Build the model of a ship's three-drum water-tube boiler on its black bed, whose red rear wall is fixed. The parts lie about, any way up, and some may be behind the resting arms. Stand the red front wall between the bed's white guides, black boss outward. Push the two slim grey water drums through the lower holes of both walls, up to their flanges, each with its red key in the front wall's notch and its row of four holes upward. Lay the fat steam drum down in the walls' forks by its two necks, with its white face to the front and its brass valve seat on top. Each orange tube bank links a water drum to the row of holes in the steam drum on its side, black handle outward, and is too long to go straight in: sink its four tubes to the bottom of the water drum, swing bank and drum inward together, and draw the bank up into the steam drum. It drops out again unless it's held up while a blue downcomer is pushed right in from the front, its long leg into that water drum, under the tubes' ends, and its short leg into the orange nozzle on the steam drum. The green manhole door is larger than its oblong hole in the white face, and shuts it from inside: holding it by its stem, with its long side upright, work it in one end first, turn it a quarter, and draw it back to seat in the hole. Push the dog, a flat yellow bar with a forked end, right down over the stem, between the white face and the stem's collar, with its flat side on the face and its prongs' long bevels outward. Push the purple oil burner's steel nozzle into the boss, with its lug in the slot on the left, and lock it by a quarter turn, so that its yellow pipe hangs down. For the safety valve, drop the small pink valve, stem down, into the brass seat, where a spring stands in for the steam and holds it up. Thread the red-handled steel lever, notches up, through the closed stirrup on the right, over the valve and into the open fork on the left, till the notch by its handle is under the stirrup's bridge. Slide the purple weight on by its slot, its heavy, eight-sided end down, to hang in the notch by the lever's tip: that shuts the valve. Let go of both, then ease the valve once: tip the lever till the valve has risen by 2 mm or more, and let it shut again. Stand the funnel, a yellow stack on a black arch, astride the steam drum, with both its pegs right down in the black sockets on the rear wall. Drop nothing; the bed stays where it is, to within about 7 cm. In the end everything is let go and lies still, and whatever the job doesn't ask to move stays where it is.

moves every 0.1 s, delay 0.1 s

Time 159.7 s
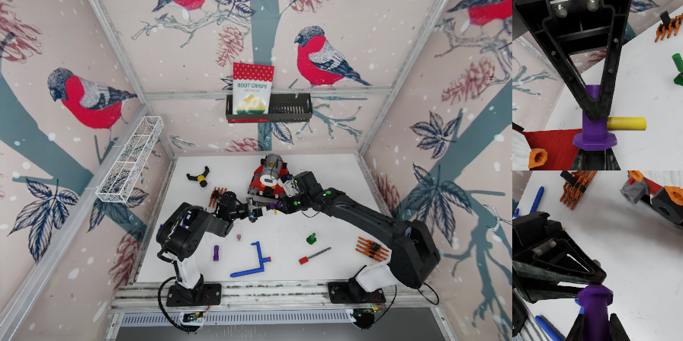C551 R517687354434571526572550547018 L512692358597512522510562422014

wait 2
L500500500499500500526
L500500500499500500526
L500500500499500500520
hold
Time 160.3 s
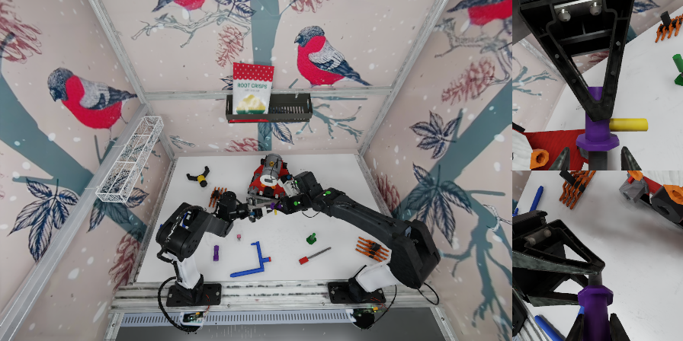C551 R517688354434571526573550547018 L512692358597512522510562422037

L500503500
L500503500
L491502498
L482501495
L471500492
L466500489
